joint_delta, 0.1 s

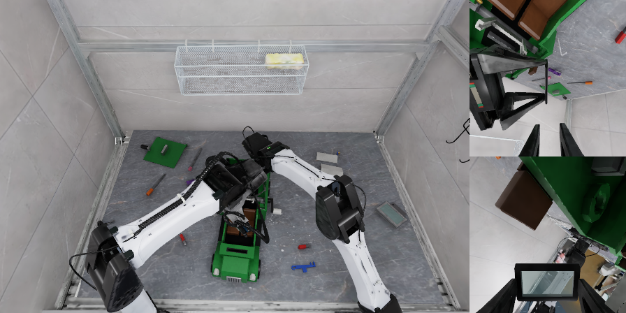R joints 34 139 122 -54 -67 74, 346 110 154, -40 84 -37, -64 -54 -55, 63. L joints -49 94 89 -72 -35 97, 300 114 229, 56 22 -80, -57 80 -18, 22. Camera -111 65 899, 63 0 -78, 0 -100 0

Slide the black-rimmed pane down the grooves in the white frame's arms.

R509480517495488495459 L492514504494475504499
